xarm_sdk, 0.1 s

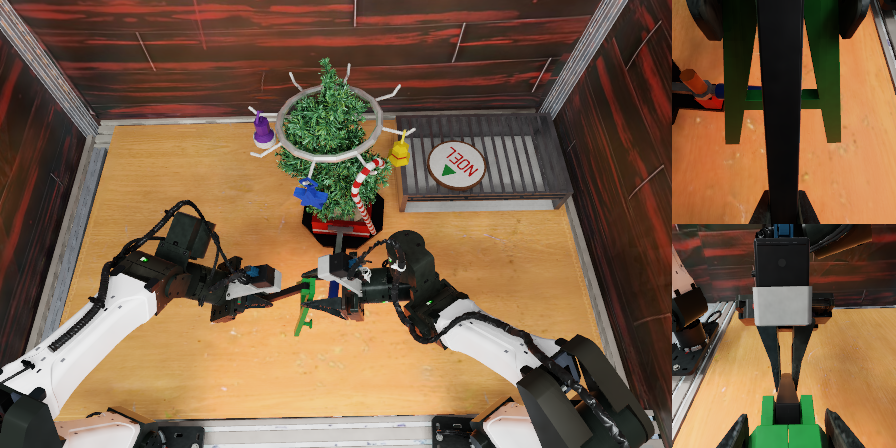R 229 6 198, 2 98 -18, 100 -2 1, 46. L 231 85 147, -1 -73 -68, -100 2 -1, 12. Camera -20 -46 924, 46 0 -89, -2 -100 -2
right.set_servo_cartesian([229.0, 5.6, 198.1, 178.3, -79.4, 90.7])
right.set_gripper_position(429)
left.set_servo_cartesian([231.1, 84.5, 146.9, -179.5, -46.8, -91.5])
left.set_gripper_position(110)

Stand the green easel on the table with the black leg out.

right.set_servo_cartesian([226.2, 6.2, 195.5, 180.9, -79.0, 88.8])
right.set_gripper_position(5)
left.set_servo_cartesian([226.9, 93.6, 153.6, -180.2, -40.3, -90.1])
left.set_gripper_position(0)
